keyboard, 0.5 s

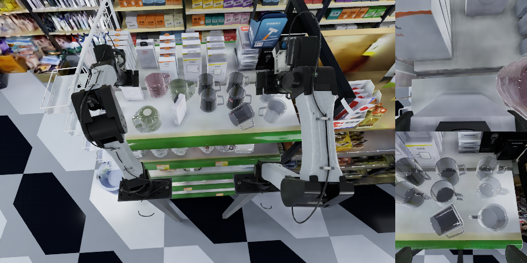R 239 531 461, -4 77 64, 100 1 6, 92. L -322 701 629, -1 82 57, 100 1 0, 91. Camera 827, -1 88 47, 100 1 0

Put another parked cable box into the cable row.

L> a1 r1 s1
